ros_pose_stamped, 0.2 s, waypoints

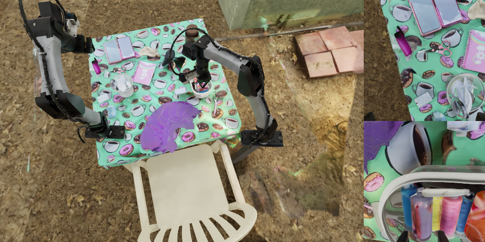R 252 -88 93, -16 -9 -98, 95 25 -18, 28. L 276 446 301, 45 -1 -89, 2 -100 2, 93. Camera -308 -5 997, 36 1 -93, 4 -100 0
right_pose: {position: {x: 0.2519, y: -0.0877, z: 0.0925}, orientation: {x: -0.608, y: -0.788, z: 0.086, w: 0.038}}
right_gripper: {position: 0.0276}
left_pose: {position: {x: 0.2755, y: 0.4457, z: 0.3010}, orientation: {x: 0.973, y: 0.011, z: 0.230, w: 0.005}}
left_gripper: {position: 0.0932}

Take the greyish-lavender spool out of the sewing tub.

right_pose: {position: {x: 0.2539, y: -0.0932, z: 0.1051}, orientation: {x: -0.605, y: -0.793, z: 0.060, w: 0.045}}
right_gripper: {position: 0.0280}
left_pose: {position: {x: 0.2755, y: 0.4457, z: 0.3010}, orientation: {x: 0.973, y: 0.011, z: 0.230, w: 0.006}}
